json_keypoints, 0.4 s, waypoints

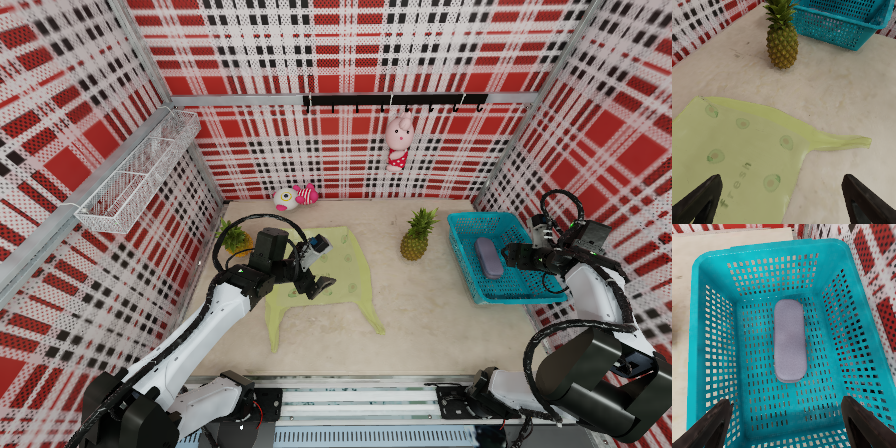R 339 -477 187, 66 -9 -75, -12 -99 2, 81. L 286 93 205, 39 -72 -57, -88 -48 1, 92. Camera -53 57 795, 64 0 -77, -1 -100 -1
{"right": {"points": [259.6, -466.0, 276.8, 344.7, -426.9, 186.5, 333.1, -526.7, 188.3]}, "left": {"points": [239.6, 179.5, 273.5, 236.7, 66.2, 204.9, 335.2, 119.5, 204.1]}}

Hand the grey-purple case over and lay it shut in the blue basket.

{"right": {"points": [259.8, -465.6, 277.0, 344.6, -424.5, 187.0, 334.0, -525.3, 188.1]}, "left": {"points": [239.7, 179.5, 273.6, 236.4, 66.0, 205.2, 335.5, 119.6, 204.2]}}
